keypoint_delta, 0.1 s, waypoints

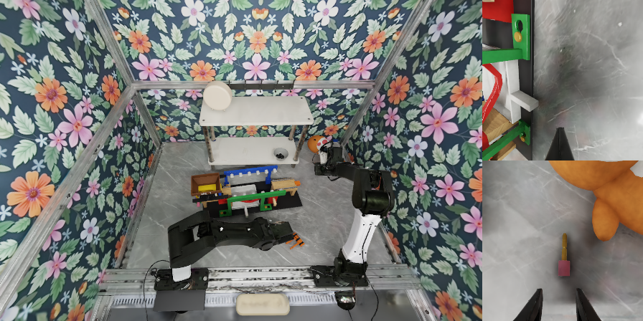R 431 872 645, -1 81 59, 100 0 1, 33. L 71 843 305, -6 84 54, 24 54 -81, 0. Camera 908, 0 78 63, 100 0 0

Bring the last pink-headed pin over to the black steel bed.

R500492499499498506508497504 L519475492522512471518518472
